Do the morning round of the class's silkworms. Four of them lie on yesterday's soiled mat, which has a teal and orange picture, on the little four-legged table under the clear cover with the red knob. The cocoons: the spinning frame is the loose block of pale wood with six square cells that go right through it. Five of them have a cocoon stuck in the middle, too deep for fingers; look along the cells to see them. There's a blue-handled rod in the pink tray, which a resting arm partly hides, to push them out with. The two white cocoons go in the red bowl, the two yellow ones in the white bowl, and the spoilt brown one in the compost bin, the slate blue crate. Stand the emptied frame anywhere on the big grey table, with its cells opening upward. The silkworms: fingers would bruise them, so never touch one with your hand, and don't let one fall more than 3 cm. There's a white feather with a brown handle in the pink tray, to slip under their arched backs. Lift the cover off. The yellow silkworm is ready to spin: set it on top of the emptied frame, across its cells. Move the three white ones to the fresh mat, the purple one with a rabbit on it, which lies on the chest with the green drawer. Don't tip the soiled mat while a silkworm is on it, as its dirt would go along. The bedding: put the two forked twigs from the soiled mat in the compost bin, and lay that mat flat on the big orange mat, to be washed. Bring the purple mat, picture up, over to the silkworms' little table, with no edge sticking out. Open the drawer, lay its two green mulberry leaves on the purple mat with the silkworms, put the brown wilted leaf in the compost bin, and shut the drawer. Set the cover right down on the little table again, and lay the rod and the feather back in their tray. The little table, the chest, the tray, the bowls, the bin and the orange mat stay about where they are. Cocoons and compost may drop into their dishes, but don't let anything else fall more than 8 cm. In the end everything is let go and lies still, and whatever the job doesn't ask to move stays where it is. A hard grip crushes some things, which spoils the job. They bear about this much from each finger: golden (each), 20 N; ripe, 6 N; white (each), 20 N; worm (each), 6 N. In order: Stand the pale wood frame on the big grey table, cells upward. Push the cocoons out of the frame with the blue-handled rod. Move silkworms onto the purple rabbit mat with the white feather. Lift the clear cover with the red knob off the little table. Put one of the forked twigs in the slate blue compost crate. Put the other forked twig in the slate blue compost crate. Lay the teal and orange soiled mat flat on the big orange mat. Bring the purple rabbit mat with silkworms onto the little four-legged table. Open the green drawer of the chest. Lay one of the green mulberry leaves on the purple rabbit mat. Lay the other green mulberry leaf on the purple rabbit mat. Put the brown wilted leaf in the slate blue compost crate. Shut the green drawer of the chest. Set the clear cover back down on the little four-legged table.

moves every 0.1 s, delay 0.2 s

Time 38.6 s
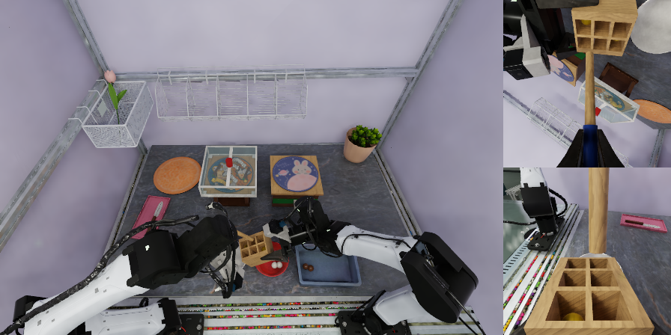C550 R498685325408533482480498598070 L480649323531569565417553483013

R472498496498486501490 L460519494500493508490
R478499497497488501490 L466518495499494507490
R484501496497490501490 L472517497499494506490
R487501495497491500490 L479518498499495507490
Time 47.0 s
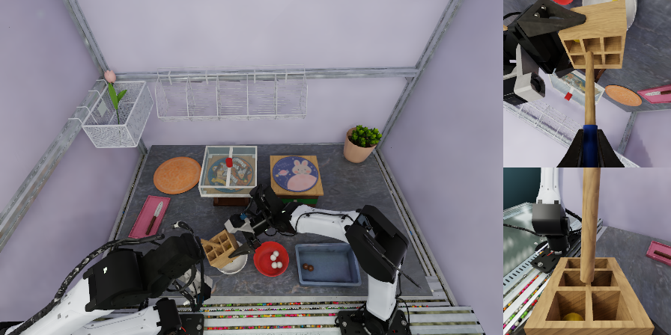C550 R475684324414529457455498589070 L462654319519570569416548474013

R491514504499503497490 L501497501
R492514504499502497490 L500497502
R492513504 L499497501
R493512503 L499496501
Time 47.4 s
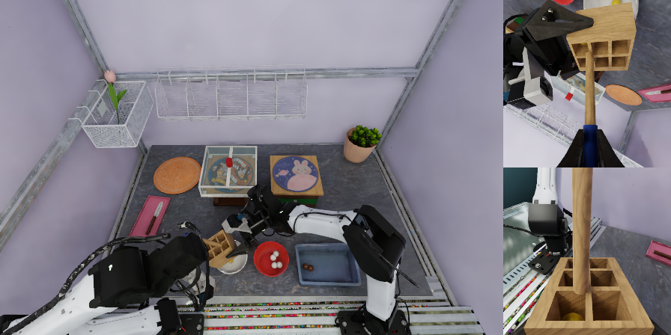C550 R474684324414530458455499589070 L463654319517570569416547474013

R494512502 L500496501
R494513502 L500497501
R495513502 L500497500
R496512503
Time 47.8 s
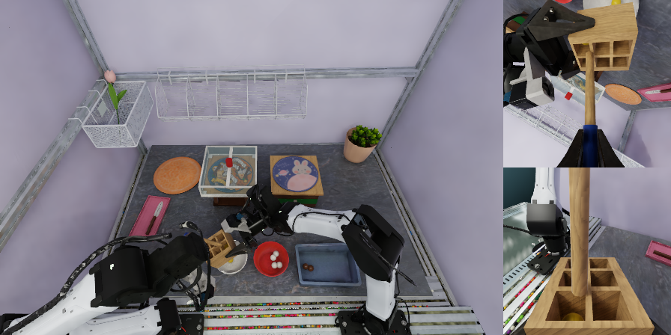C550 R473684324415530457455499589070 L463653319517570569416547473013

R498509503
R499504502
hold
hold
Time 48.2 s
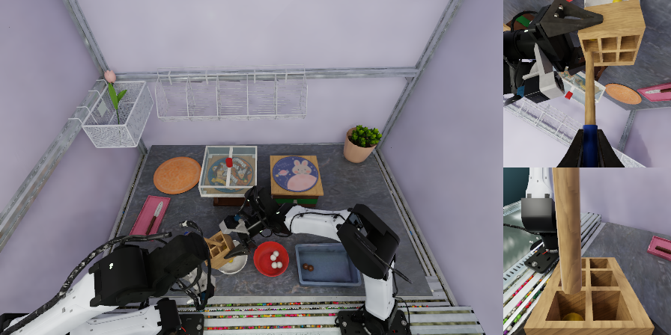C550 R472687325415531458456501590070 L463653319517570569416547473013

hold
hold
hold
L502502501499501501490
